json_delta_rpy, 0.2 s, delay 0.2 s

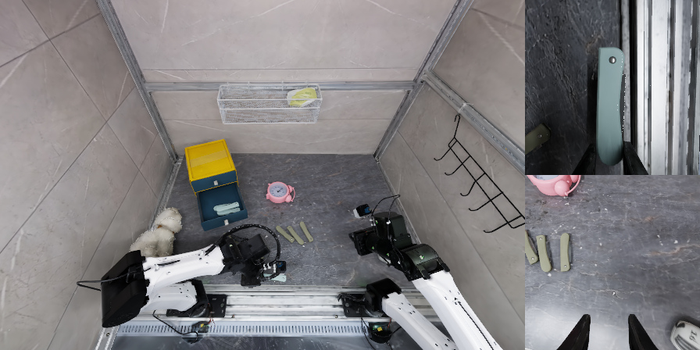R 189 -253 168, 62 17 -77, 26 -97 0, 33. L 82 83 62, -2 -35 -94, -100 3 2, 22. Camera -135 70 875, 65 1 -76, 0 -100 -1

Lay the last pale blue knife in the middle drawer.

{"left": {"position": {"x": 34.4, "y": 19.9, "z": 34.6}, "rotation": {"roll": 0.6, "pitch": -3.4, "yaw": 4.9}, "grip": 0.11}}
